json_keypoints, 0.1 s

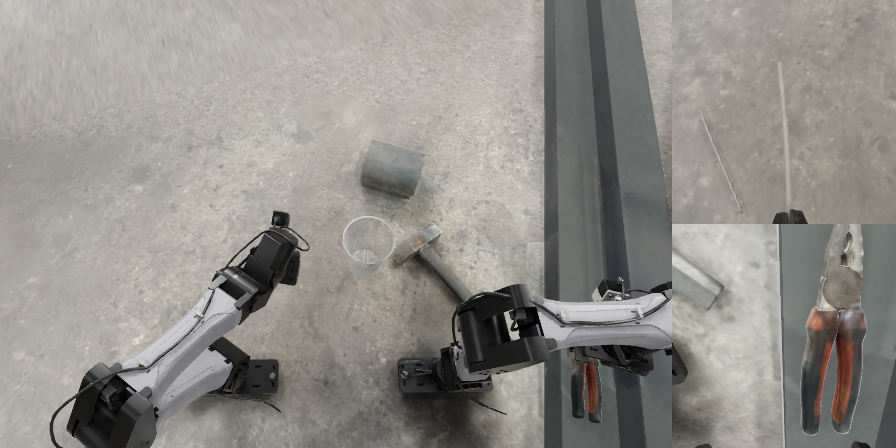R 10 -456 193, -2 -5 -100, -26 -96 5, 64. L 244 121 116, 64 -13 -76, -19 -98 0, 2. Camera -123 17 952, 47 -1 -88, -1 -100 1
{"right": {"points": [11.7, -450.2, 313.2, 20.6, -415.7, 191.2, -1.2, -496.7, 195.6]}, "left": {"points": [167.1, 136.5, 207.3, 241.4, 110.5, 116.1, 245.6, 132.3, 116.0]}}

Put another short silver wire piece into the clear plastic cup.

{"right": {"points": [11.6, -449.9, 313.3, 20.8, -415.5, 191.2, -1.1, -496.6, 195.7]}, "left": {"points": [159.6, 124.1, 243.0, 212.8, 103.4, 137.0, 217.1, 123.0, 137.2]}}
